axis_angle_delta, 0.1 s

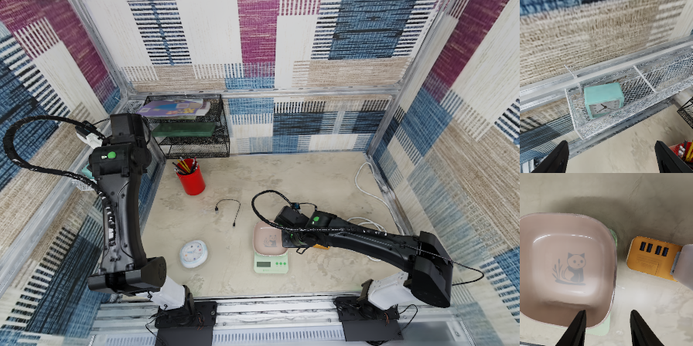R 207 -63 119, 32 14 -94, 2 -99 -14, 39. L 316 467 439, 40 79 -47, 90 -44 1, 77. Camera -120 43 883, 65 0 -76, -3 -100 -2

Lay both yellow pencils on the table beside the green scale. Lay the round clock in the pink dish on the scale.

right position: -0.8 1.7 3.0; rotation: 0.93 -0.02 -0.36 4.1; gripper: 4.0
left position: 1.2 -2.9 -2.4; rotation: -0.38 0.37 -0.85 6.4; gripper: 7.3
